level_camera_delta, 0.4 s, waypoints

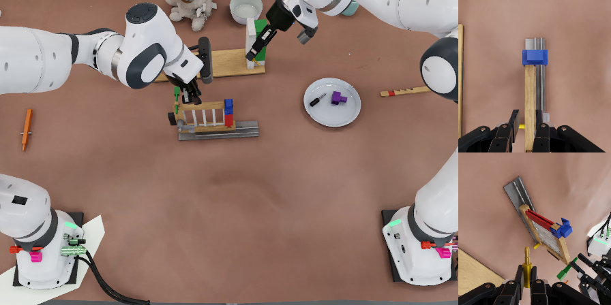R 55 999 760, -56 74 -36, -28 -58 -76, 12. L -101 1031 641, 26 97 0, 6 -1 -100, 24. Camera 1232, -1 91 41, 100 1 0

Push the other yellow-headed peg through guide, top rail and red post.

R451499488473540513488 L500499500500500500501
